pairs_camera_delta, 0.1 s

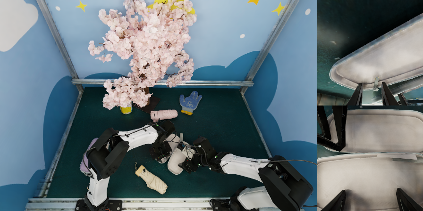R 131 282 899, -55 24 80, 53 -64 55, 79. L 25 277 887, 21 73 66, 91 -39 14, 28. Camera 891, 3 -63 -78

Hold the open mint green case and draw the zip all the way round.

R: position x=+16 y=+25 z=+5 rotation rx=-3.2 ry=+2.8 rz=-1.5 grip=+1 | L: position x=-4 y=+3 z=-4 rotation rx=+4.8 ry=+3.2 rz=+5.4 grip=+1
